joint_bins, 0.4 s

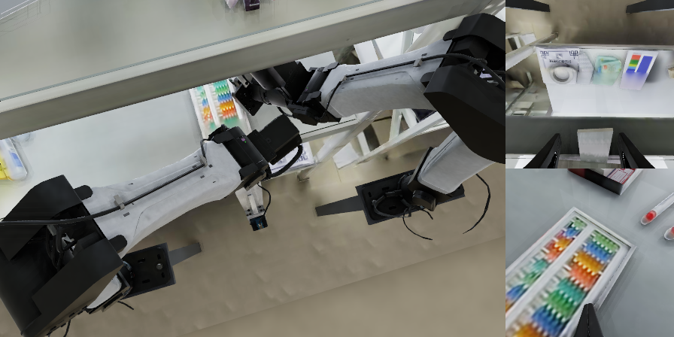R joints 43 103 44 17 4 3, 326 -20 35, 58 45 -67, 61 -79 0, 0. L joints -68 106 63 -44 -8 110, 141 19 10, 15 1 -99, -3 100 0, 56. Camera 23 27 685, 17 -5 -98, -28 -96 0

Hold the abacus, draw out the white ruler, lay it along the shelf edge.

128 128 129 127 128 128 0 128 127 126 130 128 127 149
